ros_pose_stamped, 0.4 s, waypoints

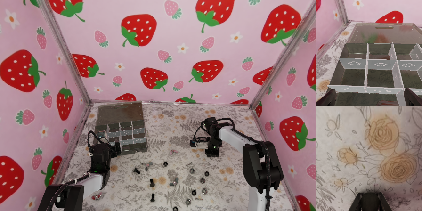R 376 -215 14, 1 0 -100, 98 -18 1, 25. L 376 339 100, 88 22 -42, 23 -97 -2, 95. Camera -55 53 890, 67 2 -75, 3 -100 0
right_pose: {position: {x: 0.3764, y: -0.2151, z: 0.0139}, orientation: {x: 0.768, y: 0.641, z: 0.002, w: 0.003}}
right_gripper: {position: 0.0247}
left_pose: {position: {x: 0.3762, y: 0.3387, z: 0.0996}, orientation: {x: -0.837, y: -0.092, z: -0.535, w: 0.073}}
left_gripper: {position: 0.0950}

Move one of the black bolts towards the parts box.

right_pose: {position: {x: 0.3694, y: -0.1943, z: 0.0974}, orientation: {x: 0.744, y: 0.660, z: 0.092, w: 0.048}}
right_gripper: {position: 0.0000}
left_pose: {position: {x: 0.3763, y: 0.3387, z: 0.0997}, orientation: {x: -0.837, y: -0.091, z: -0.535, w: 0.073}}
